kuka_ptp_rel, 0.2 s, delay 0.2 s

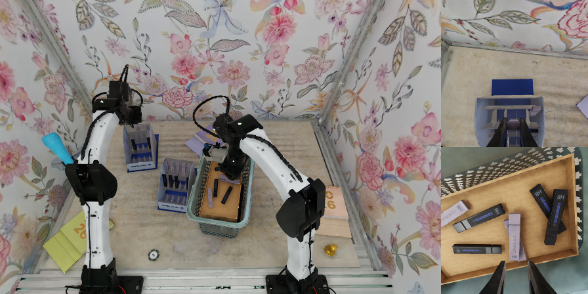R joints 33 111 116 -91 -2 -31, 309 -98 200, 4 7 -100, 89 -45 0, 24. L joints -1 137 146 -61 -5 -6, 595 308 198, 61 7 -79, 11 -99 -1, 13. Camera -123 -61 884, 63 0 -78, 0 -100 -1

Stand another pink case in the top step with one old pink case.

R: PTP_REL {A1 0.01, A2 -0.02, A3 -0.08, A4 0.06, A5 -0.01, A6 0.01}
R: GRIP(24.5)
L: PTP_REL {A1 0.00, A2 -0.04, A3 -0.19, A4 0.15, A5 0.03, A6 0.02}
L: GRIP(7.5)
